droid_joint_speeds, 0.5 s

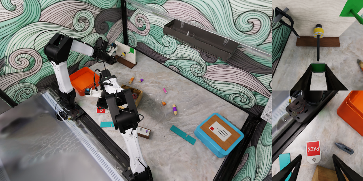R joints 66 126 98 -46 -25 -63, 138 164 68, -26 40 -88, 76 65 8, 80. L joints 14 102 56 -1 5 5, 443 393 84, 69 7 -72, 11 -99 1, 34. Camera -96 -360 821, 46 44 -77, 69 -72 0

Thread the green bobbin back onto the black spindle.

[0.03, 0.12, 0.14, -0.07, -0.01, -0.05, 0.16, 0.00, 0.00, 0.00, 0.00, 0.00, 0.00, 0.70]
